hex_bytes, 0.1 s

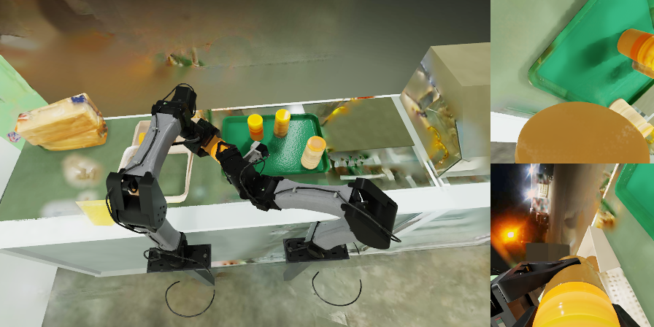R -79 688 450, -40 28 88, 25 95 -18, 58. L -122 713 490, 43 89 18, 58 -43 69, 58. Camera 897, -2 86 50, 100 2 0

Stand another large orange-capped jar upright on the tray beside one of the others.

8077B78028307FF8227C08097D181C82F8007F7079
